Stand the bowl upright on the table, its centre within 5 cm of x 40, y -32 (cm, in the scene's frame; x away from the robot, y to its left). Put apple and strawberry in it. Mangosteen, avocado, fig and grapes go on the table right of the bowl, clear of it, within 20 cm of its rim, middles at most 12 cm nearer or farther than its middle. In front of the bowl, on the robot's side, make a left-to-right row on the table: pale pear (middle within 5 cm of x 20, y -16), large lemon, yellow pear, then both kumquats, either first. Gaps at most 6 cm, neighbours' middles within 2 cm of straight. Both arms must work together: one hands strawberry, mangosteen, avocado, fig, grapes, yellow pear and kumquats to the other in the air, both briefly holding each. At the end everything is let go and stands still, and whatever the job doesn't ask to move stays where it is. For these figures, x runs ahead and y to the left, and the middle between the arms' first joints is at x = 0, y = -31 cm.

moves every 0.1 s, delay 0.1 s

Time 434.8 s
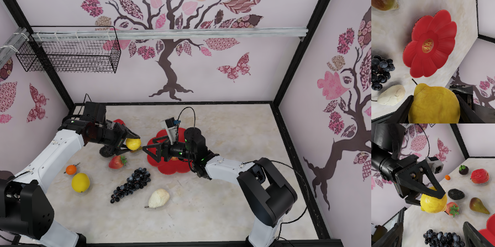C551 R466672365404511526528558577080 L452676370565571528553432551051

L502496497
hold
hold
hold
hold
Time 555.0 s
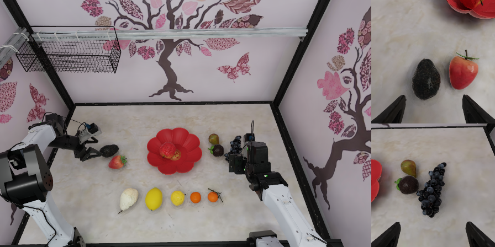C551 R558691362499568573600502500088 L407702380560574529545499411073

L500490506504504492500
L500490505504503492500
L500490506503503492500
L501490506503503492500
L500491506503503492500
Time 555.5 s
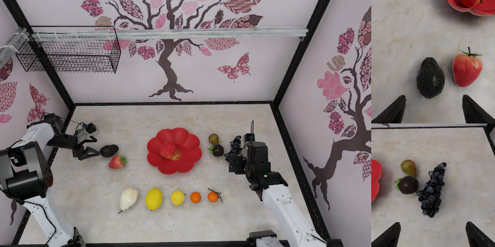C551 R558691362499568573600502500088 L404703382563573529541500409073

L500491504503503492500
L501490503503502492500
L503489502503502493500
L505488501502501493500
L505489502502501493500
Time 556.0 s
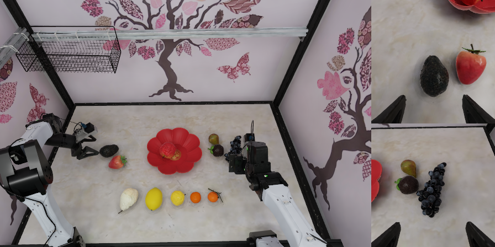C551 R558691362499568573600502500088 L403704383564572528539501408073

L505488502502500493500
L505489503502500493500
L504491502501500494500
L503493501501500495500
L502497500
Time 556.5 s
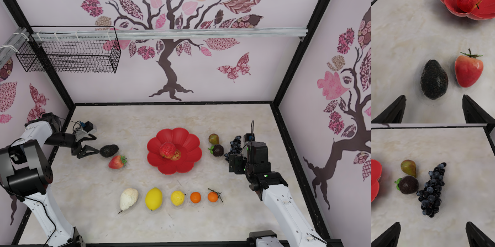C551 R558691362499568573600502500088 L404701384567568529539500408073

hold
hold
hold
hold
hold
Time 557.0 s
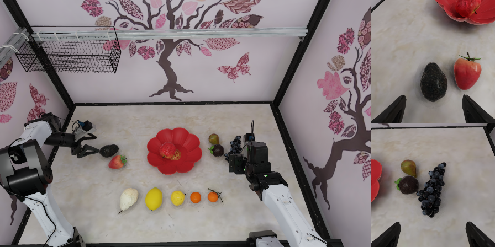C551 R558691362499568573600502500088 L404700384569566529539500408073

R497499500502498500500 L502511501
R494498500503497499500 L505521501500500502500
R490497500505495498500 L509533503
R485496500506492498500 L513541505
R482495501509490497500 L517541510500499502500
R480493502510489496500 L520539513501499503500
R477492502512488495500 L519531514501498503500
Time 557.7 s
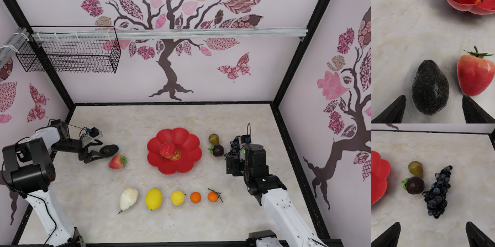C551 R554690361494564576600500508088 L408713384570566527538498408073

R476489503513488495500 L517526515502498503500
R477489504513488495500 L509517512502497503500
R478488504514489495500 L503511508501498503500
R478488504514489495500 L500506505500498503500
R478488503514488495500 L498505503500498503500
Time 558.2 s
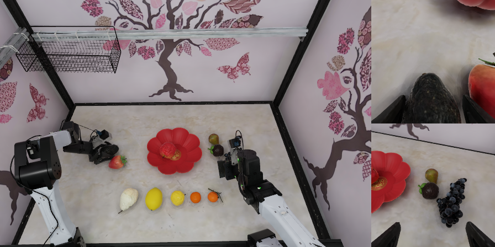C551 R543689361483554582596492525088 L415719387570566528538499408073

R478486504514488496500 L497503502500498503460
R478486504514488496500 L496502501500499503460
R475486503514487496500 L497502499499499503476
R474487502514487496500 L497502499499499503479
R474487502514487496500 L496491498498499502479
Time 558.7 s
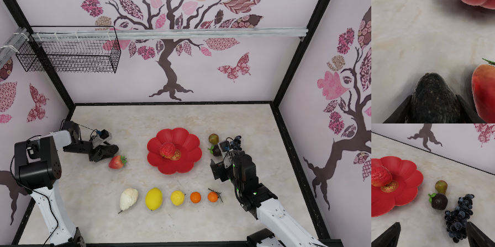C551 R536686361474544586592484536088 L414720388569566529539500408053

R474489502514486496500 L494480497497499502479
R475490502513487497500 L498466495495499501490
R476490501512488497500 L502454495496499500490
R478490500511489498500 L505450494496499500490
R478489500511489498500 L517450491496500500490
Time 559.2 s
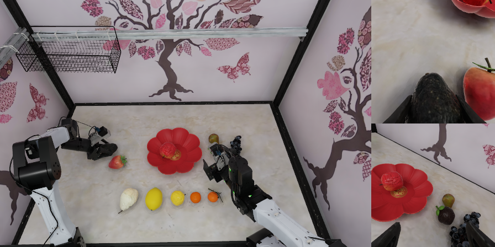C551 R528683362464535587585474546088 L414714387570567526540494408053

R477490500511488497500 L528454489495500499490
R480492499509490497500 L527465489496500499490
R479492498510489497500 L530469489496499499490
R477492498511488497500 L530471490496498499490
R474493498512486497500 L534471488496498499490
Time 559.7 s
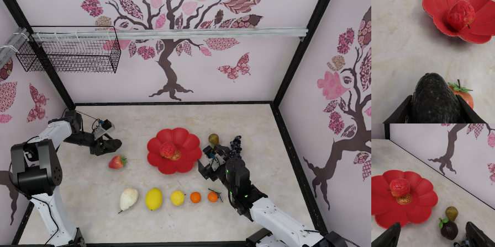C551 R521680362455527585578466552088 L423702384571567521538488408053

R472492498513485497500 L538472487495498499490
R472489497513485497500 L540474487495498499490
R471487496514485497500 L539475488496498499490
R471486496514485497500 L537475489496497499490
R472486497514485497500 L537475490497497499490
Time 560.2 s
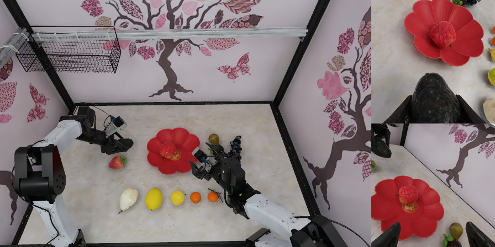C551 R512680362444521580567455559088 L439695379573567515537479410053

R473485497514486498500 L537475491497497499490
R474482498514486498500 L537475491497497499490
R474480498514487499500 L536475491497496499490
R476479499513488499500 L536474492498496499490
R477481498512489500500 L536472493499496499490
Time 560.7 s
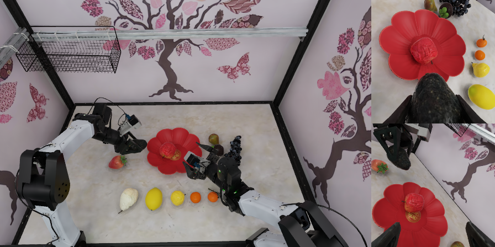C551 R505679361433515573556445562088 L455690374575566508537469412053

R479483498511490500500 L537471494500496499490
R481485498510490500500 L535471496500496499490
R482485499510491500500 L534469498502496498490
R483485499509492500500 L530468501503496498490
R484486499508492500500 L527469501504496498490
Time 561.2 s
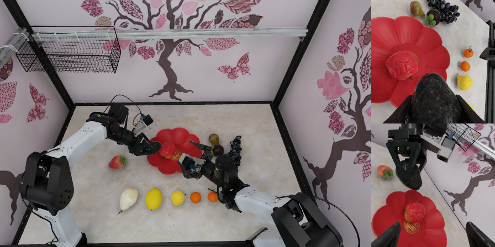C551 R499677361427511567548438562088 L470686369576565502537461416053

R487488498506494500500 L517472504505497498490
R488490498506494500500 L514473504506497499490
R488491499505494500500 L514474504506497499490
R489492499505495500500 L511476505507498499490
R490491499505495501500 L512477504507498499490
